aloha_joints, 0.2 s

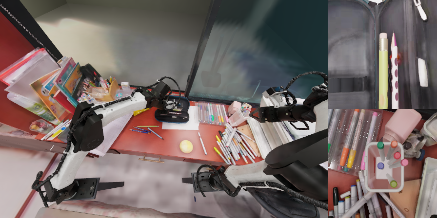R joints -52 92 84 -66 -25 -54, 265 -560 198, 49 5 -87, 9 -100 -1, 81. L joints -47 140 120 -36 11 54, 389 -136 69, 23 -53 -82, -92 14 -36, 6. Camera 17 -62 637, 55 -6 -83, -5 -100 4
[-0.822, 2.440, 2.087, -0.623, 0.190, 0.935, 0.06, -0.913, 1.613, 1.467, -1.145, -0.428, -0.943, 0.86]

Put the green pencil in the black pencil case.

[-0.823, 2.444, 2.073, -0.610, 0.189, 0.933, 0.00, -0.904, 1.611, 1.448, -1.117, -0.425, -0.934, 0.87]
